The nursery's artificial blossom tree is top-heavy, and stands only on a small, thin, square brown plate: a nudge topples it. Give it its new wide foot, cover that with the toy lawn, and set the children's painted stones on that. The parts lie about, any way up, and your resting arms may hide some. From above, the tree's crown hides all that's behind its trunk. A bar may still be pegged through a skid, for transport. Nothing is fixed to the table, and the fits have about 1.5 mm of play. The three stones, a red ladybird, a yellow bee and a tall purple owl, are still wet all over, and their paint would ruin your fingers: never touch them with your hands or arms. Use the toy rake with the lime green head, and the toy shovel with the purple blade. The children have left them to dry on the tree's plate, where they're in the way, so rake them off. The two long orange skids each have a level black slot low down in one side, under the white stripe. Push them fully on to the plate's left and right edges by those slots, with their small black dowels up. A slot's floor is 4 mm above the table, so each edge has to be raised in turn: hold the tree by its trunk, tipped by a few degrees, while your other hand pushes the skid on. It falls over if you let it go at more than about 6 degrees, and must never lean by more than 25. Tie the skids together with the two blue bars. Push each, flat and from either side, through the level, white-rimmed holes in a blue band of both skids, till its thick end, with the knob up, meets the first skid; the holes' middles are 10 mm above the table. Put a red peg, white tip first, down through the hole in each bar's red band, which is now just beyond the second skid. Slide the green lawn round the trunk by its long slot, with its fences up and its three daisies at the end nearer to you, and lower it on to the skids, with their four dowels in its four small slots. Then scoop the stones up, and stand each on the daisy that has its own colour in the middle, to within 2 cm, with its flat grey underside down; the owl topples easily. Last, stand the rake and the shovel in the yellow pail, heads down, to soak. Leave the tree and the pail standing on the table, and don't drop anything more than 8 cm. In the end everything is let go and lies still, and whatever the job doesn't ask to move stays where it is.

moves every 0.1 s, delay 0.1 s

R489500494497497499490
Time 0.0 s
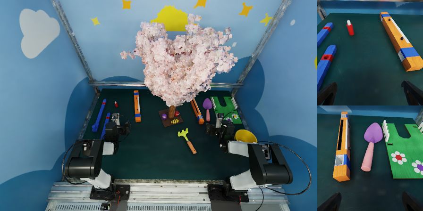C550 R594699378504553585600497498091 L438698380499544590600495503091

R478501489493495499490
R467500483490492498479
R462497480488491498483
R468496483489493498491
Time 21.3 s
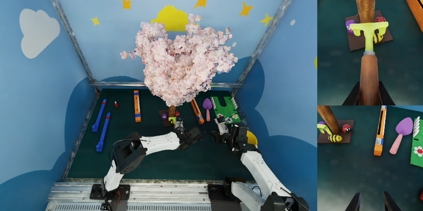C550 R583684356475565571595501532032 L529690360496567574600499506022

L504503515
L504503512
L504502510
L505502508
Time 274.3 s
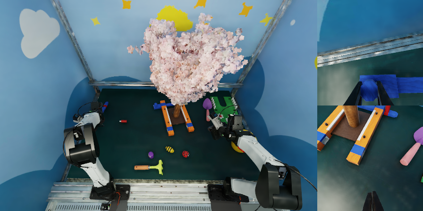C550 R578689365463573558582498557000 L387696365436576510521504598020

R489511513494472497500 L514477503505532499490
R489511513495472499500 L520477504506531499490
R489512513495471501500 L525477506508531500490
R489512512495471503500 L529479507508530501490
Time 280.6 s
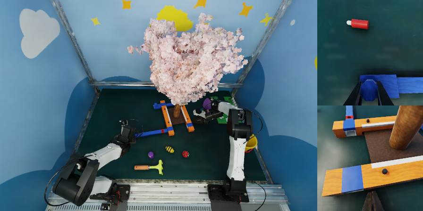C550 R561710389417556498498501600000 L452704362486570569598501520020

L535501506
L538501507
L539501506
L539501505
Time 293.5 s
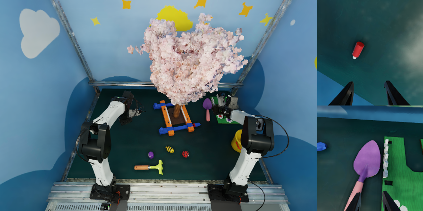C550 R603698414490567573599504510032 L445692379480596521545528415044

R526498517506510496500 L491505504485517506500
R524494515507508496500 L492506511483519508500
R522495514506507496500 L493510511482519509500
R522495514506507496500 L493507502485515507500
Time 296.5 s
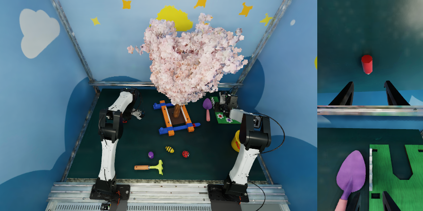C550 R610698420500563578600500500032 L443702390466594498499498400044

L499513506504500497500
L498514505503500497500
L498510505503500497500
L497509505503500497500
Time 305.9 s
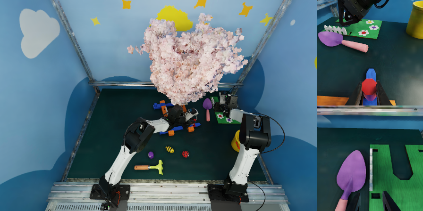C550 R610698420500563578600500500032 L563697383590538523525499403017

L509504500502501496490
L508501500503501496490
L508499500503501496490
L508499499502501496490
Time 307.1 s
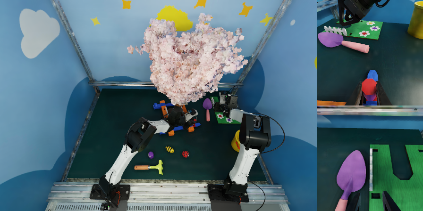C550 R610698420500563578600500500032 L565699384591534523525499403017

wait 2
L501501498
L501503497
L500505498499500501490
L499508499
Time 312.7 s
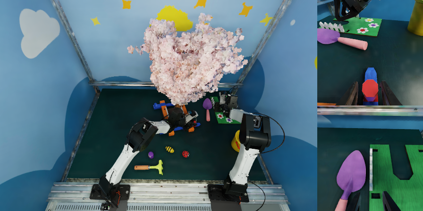C550 R610698420500563578600500500032 L565703384591535522524498403032

hold
L499502499
L499502499
hold
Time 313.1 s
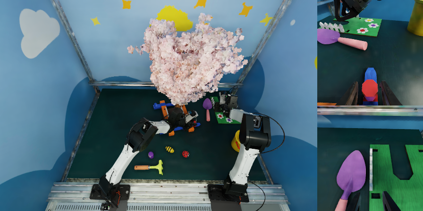C550 R610698420500563578600500500032 L565703384591535522524498403032

hold
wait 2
L492488498
L483476496
L472470493501500502500
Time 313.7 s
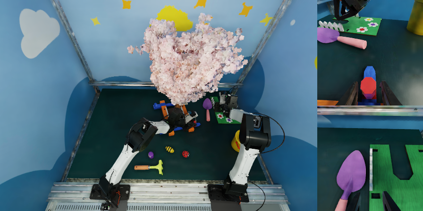C550 R610698420500563578600500500032 L564702383591536522524497403032

L466469492501501504500
L463478493501502506500
L458493493500502509500
L455506490499503512500
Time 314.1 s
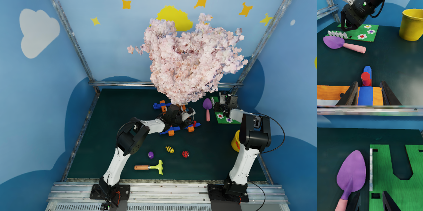C550 R610698420500563578600500500032 L556689379591536523524501403032

L453512485499504514500
L465512488499504511500
L465509487499504510500
L463509485499504511500
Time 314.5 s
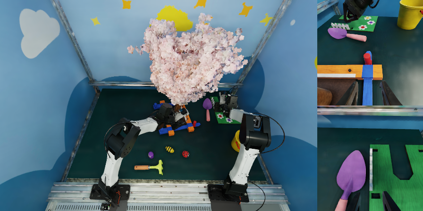C550 R610698420500563578600500500032 L544687376587544522523504403032

L455510481499504512500
L465508486499504509500
L466508484498505508516
L465511480497506509516
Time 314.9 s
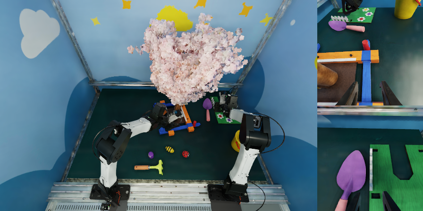C550 R610698420500563578600500500032 L533686372583551521521507402036

L458514474496506510508
L467511480497505507500
L468510479497505506500
L467512476496506506500
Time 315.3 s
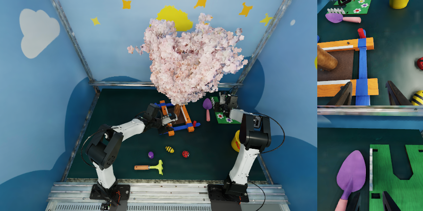C550 R610698420500563578600500500032 L523686366580557519517509402048

L461514471494506507500
L469510477495505505500
R500506503500500500495 L471510475495506504500
R500511505500500500495 L470513471494507504500
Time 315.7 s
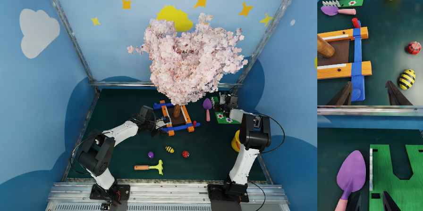C550 R610698420500563578600500500031 L513686360578561517514509401048

R500516508 L464514466493507504500
R500516507 L472511472494506503500
R501515510 L473510470494506502500
R502512513 L473512467494506501500
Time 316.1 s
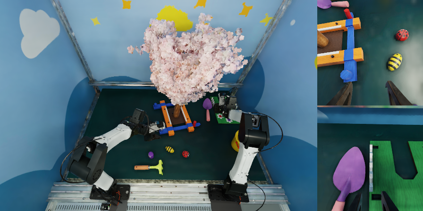C550 R610703420500564577600500500028 L503688353576563514511508401048

R502510515 L470513465493506501500
R501510517 L470512463493506500500
R500508518 L472512461493507499500
R500506518 L473513460492506498500
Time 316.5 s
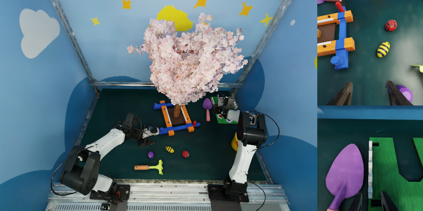C550 R610707423500565576600501500028 L494689345576565511508508401048

R500503514 L474513458492506497500
R499500510 L475513457492506496500
R499498508 L475513454492506495500
R499497507 L483510463493506495500
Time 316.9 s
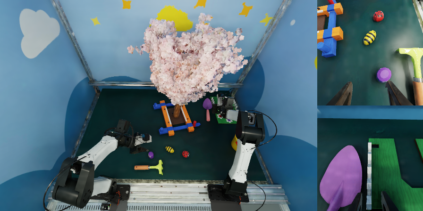C550 R610709425500564576600500500028 L485692335576564508506506400048

R499498507 L485510462493506494500
R499498507 L486510461493506493500
R499499506 L484511460492504493500
R499500503 L487508462493504492500
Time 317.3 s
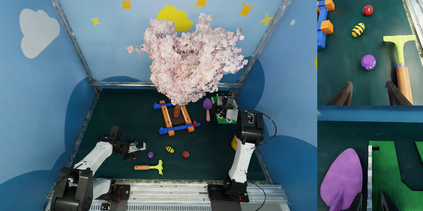C550 R610708426499563577600500500028 L478696326578563506504506400048

L494503470493504493500
L496501473493504493500
L497500476493504493500
L496501476493502493500
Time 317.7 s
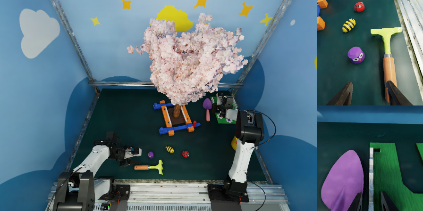C550 R610708427499563578600500501028 L474698320579561505501506400048

L498501477492502493500
L500500478492502493500
L500499480492502493500
L500499480491501493500
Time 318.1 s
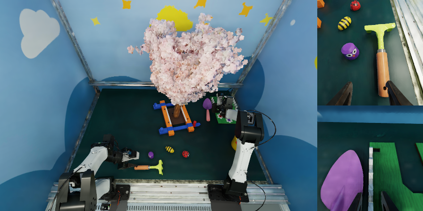C550 R610709427500563578600500500028 L472699317580560504500507400048

L500499480491501492500
L502498482491501493500
R500500500500500500472 L503496485491500493500
R500500500500500500472 L505495487491500493500
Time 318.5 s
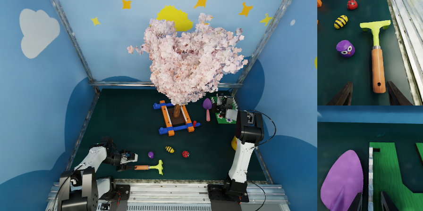C550 R610709427500563578600500500019 L470701315580559503499506400048

R500500500500500500490 L505495488491499493500
R500500500500500500495 L505495488491499493500
R500500500500500500495 L505495489490499494500
R500500500500500500495 L504495490491499495500
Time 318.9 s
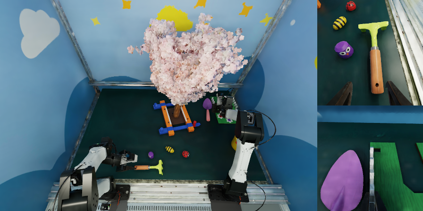C550 R610709427500563578600500500006 L471700314581558502498505400048

L503496493494499496500
L501497496497499498500
L501498498
hold
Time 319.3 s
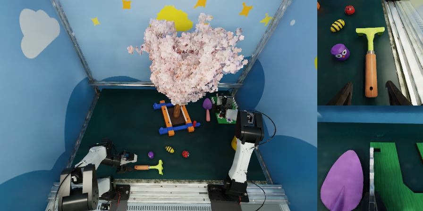C550 R610709427500563578600500500006 L472699312584555499499499400048

hold
hold
hold
hold
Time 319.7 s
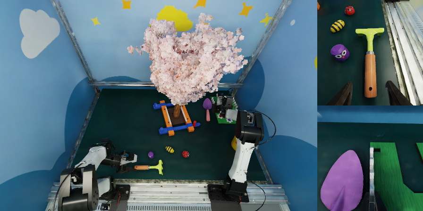C550 R610709427500563578600500500006 L472699312584555499499499400048

hold
hold
hold
R499486499
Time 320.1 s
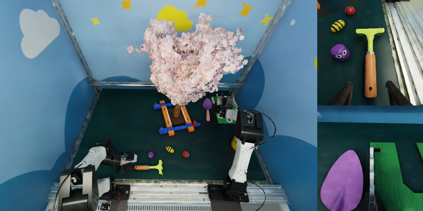C550 R610709427500563578600500500006 L472699312584555499500499400048

R498472498
R495455496
R492440494
R479443488502499499495
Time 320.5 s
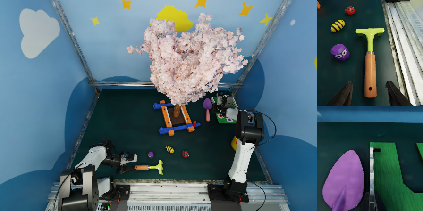C550 R609707426499565576600501500006 L472699312584555499500499400048

R469451485504498499495
R464465481504497499495
R462483475502498499495
R466492475502499499495
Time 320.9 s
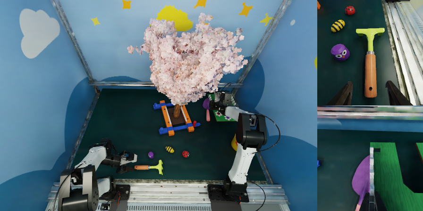C550 R599697422496565576600502504006 L472699312584555500500499400048

R468491476504500499495
R478481487507500499495
R479477486508500499495
R477478482508500499495
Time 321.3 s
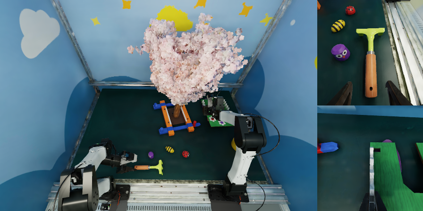C550 R587702414494568573600502506006 L472699312584555500500499400048

R473480475507500499495
R478478482507500499495
R480477481507500500495
R482475478508500500495
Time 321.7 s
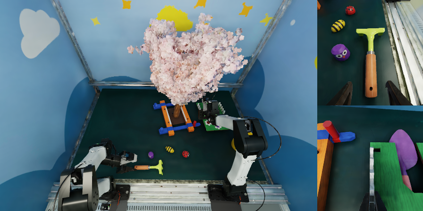C550 R578703406492569572600501510006 L472699312584555500500499400048

R480474471508500500495
R484474479508500500495
R485473479508500500495
R487473475508501500495
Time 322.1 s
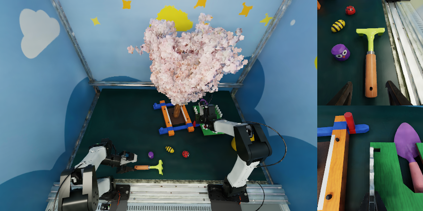C550 R570701397490568572599502512006 L472699312584555500500499400048

R486474467507501499495
R488475475507501500495
R490476475506501500495
R492480470505502500495
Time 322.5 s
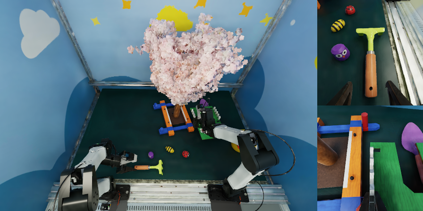C550 R564697388488566574599501514006 L472699312584555500500499400048

R489481461504501499495
R488484468
R482486467501497501495
R482489465
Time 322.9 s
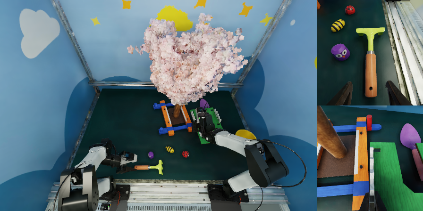C550 R560693379489564576599500514006 L472699312584555500500499400048

R485489459501500500495
R492489468
R490491473502502499495
R486493476501503499495
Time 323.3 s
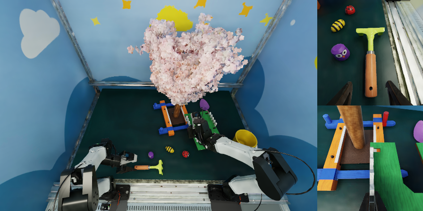C550 R551691368484564575598502520006 L472699312584555500500499400048

R479494473501503498495
R485493479502503499495
R484491488503504500495
R479490496504504500495
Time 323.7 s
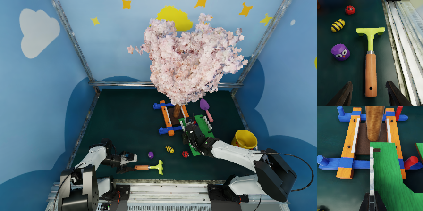C550 R542692360482566573597501523006 L472699312584555500500499400048

R470491499504504500495
R474492499503503500495
R478494501503504499495
R483494504503504499495
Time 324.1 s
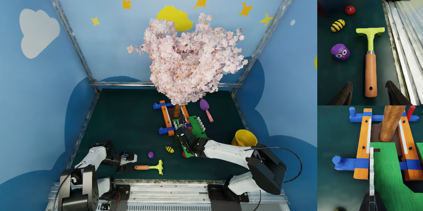C550 R531692358481565573597502524006 L472699312584555500500499400048

R481495505503504499495
R483495503503503499495
R489494503504503499495
R495494507504503499495
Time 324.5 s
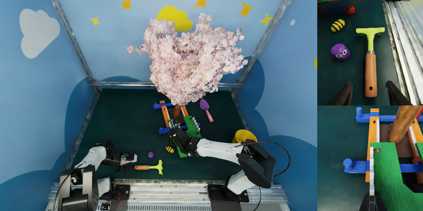C550 R523693358481565573597502524006 L472699312583555500500499400048

R500495510504504498495
R500494513504503499495
R500493514504503500495
R500492514504503500495
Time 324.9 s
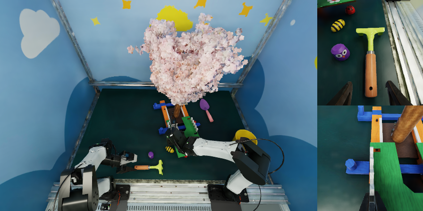C550 R521695359482566573597501524006 L472699312583555500500499400048

R499492514504502500495
R500491514504502500495
R501491511504502500495
R502490509504501500495
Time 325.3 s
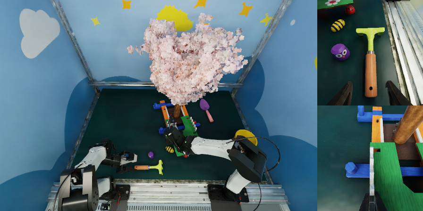C550 R520696361482566573597501523006 L472699312583555500500499400048

R502489508504501500495
R503490507504501500495
R503490507504501499495
R503490507504501499495
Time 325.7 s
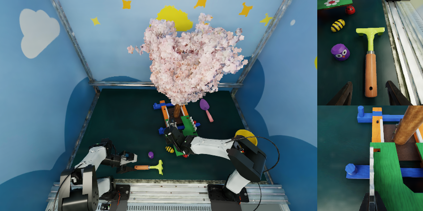C550 R519696362482565574597501522006 L472699312583555500500499400048

R503491506503501499495
R503492505503501499495
R502494503
R502495501
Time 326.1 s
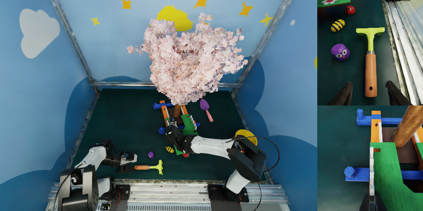C550 R520695363483564575597500522006 L472699312583555500500499400048

R501496500
R500496500
R500496500
R499497500
